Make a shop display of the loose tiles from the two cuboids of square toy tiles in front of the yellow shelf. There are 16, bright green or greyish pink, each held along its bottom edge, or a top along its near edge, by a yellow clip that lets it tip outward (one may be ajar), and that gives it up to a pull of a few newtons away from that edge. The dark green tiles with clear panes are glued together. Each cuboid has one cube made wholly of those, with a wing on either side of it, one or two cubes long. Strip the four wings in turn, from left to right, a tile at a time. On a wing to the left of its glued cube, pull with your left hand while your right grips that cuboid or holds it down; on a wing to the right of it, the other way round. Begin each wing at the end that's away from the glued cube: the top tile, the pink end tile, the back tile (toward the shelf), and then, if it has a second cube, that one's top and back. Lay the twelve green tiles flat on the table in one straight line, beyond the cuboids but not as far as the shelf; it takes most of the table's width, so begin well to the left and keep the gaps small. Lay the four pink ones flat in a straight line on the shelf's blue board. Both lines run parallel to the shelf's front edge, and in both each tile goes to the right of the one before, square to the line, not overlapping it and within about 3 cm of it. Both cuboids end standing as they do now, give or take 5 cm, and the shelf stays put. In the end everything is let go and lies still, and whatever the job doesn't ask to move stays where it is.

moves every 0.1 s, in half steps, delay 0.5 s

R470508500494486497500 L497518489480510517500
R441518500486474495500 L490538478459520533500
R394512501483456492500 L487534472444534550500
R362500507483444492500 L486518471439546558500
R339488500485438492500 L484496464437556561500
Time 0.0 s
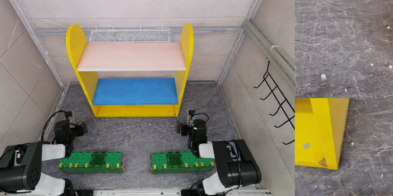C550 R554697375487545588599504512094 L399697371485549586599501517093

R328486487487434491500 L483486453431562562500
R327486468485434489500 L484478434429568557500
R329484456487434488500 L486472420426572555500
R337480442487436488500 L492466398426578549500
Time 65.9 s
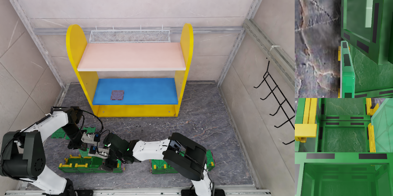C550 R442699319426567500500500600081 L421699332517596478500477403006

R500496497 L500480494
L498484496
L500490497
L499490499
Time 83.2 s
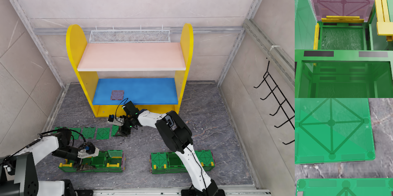C550 R453713367429570499501502600070 L439699319574567500500500400081

R504504498
hold
hold
hold
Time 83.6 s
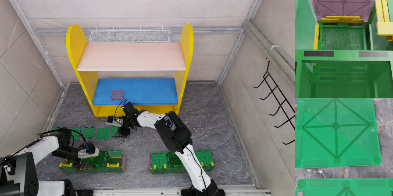C550 R452714366429570498500502600070 L439699319574567500500500400081

R501502501499500499524
R501502501499500499524
R501500501499500499516
hold
hold
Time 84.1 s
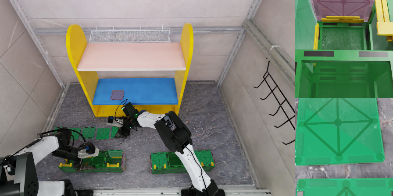C550 R453715366429571498500503600070 L439699319574567500500500400081

hold
R504462496
R507426493
R512406492488516492500
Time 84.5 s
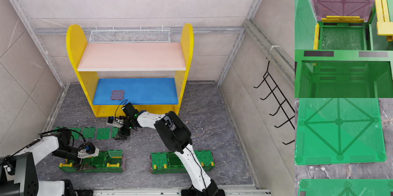C550 R453715366429571497499503600093 L439699319574567500500500400081

R517386491480532487500
R517380475466558480500
R520388454453578471500
R533412422446594462500
R546434410441604455500
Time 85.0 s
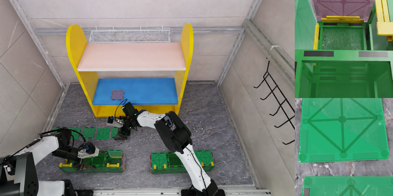C550 R454714364431572495499506600093 L439699319574567500500500400081

R565442408447614452500
R582446410451620450500
R592454408456624450500
R594456407464626451500
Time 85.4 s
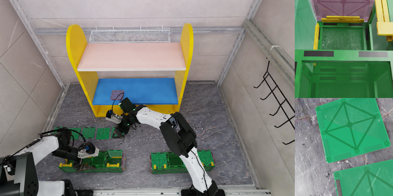C550 R455703361437577496519520596093 L439699319574567500500500400081

R580470403469616456500
R567478399475604462500
R540500423486574477500
R517514445495548487500
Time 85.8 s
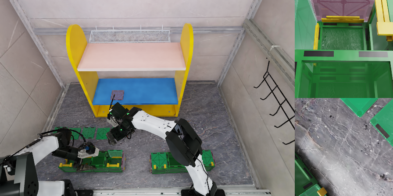C550 R460694343457590498570535563093 L439699319574567500500500400081

R507530480504530496500
R499538501510518501500
R509542511511512499500
R520542510510508495500
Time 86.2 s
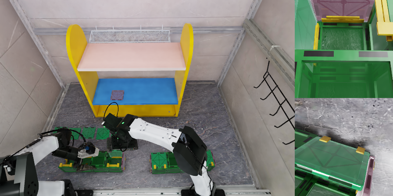C550 R467690328475597497595526520093 L439699319574567500500500400081

R518528510510506495500
R512512511511504497500
R506502514513504498500
R508500512511504497500
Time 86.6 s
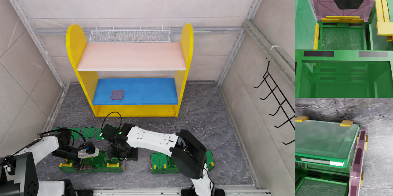C550 R469696319481598495598519502093 L439699319574567500500500400081

R511502512511504497500
R509502511510504495500
R509500508508502497500
R505496507506502500500
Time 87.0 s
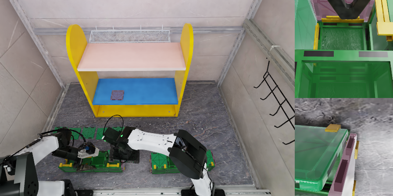C550 R471701318482598494598518501093 L439699319574567500500500400081

R503494503
R501492501
R499490501
R497490500
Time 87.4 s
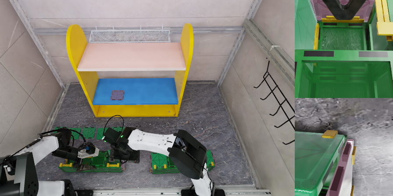C550 R471702320483599497599517500093 L439699319574567500500500400081

R497490500
R499492499
R499496499
hold
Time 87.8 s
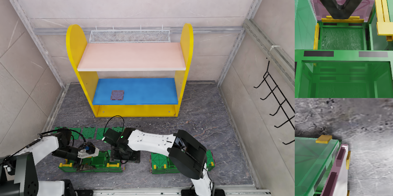C550 R472703320485599499599515500093 L439699319574567500500500400081

hold
hold
R500502500500500500460
R500502500500500500460
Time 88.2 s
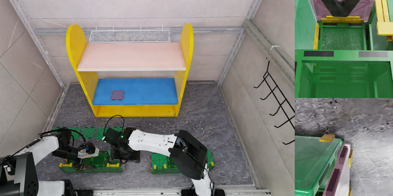C550 R472701320483599500599517500093 L439699319574567500500500400081

R500502500500500500460
R500500500500500500460
R500500500500500500460
R500500500500500500476
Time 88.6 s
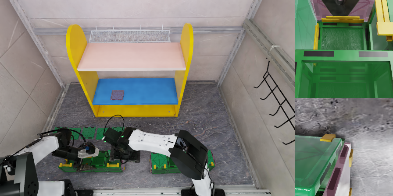C550 R472701320483599500599517500093 L439699319574567500500500400081

R501502499499500499494
hold
R499500499499500501496
R499500499500500500495
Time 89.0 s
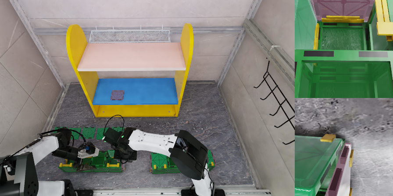C550 R472701320483599500599517500025 L439699319574567500500500400081

L496506499499500504490
L491514495498502509490
R497490500500500503495 L481526491497504519490
R494482500 L471540490496504526490
R494472503500500506495 L468542487496504529490
R494462503502500507495 L465546488496506531490
R496454502502500507495 L465546488494506530490
R497446503502500507495 L465546488494506530490
R501442501502500504495 L471538490496504526490
R501442501 L478532491497504521490
R503452503500500503495 L490514496498502509490
R508470500499500499495 L501496501500500497490
R508484500
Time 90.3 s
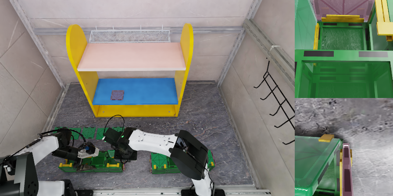C550 R472701320484599500599516500006 L439699319574567500500500400081

R506488500
R503486503
R500486503
R499486504
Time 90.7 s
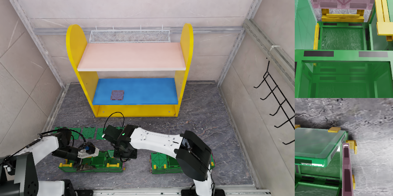C550 R472695320482598501598518500006 L439699319574567500500500400081

R499488504
R500492503
hold
hold
